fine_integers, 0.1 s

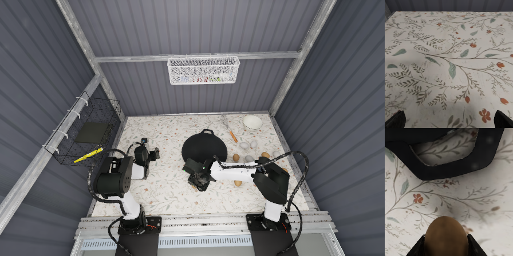R 182 36 41, 12 22 -97, -48 -84 -25, 41. L 403 318 56, 88 7 -48, 7 -100 -2, 93. Camera -132 45 890, 64 0 -77, -2 -100 -2
18206,3611,4102,-27918,7469,-818,4092,40348,31827,5573,-26503,-713,-15776,9320

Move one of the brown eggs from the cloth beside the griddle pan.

18314,4276,3586,-27852,7529,-1030,3756,40366,31829,5600,-26495,-716,-15789,9320
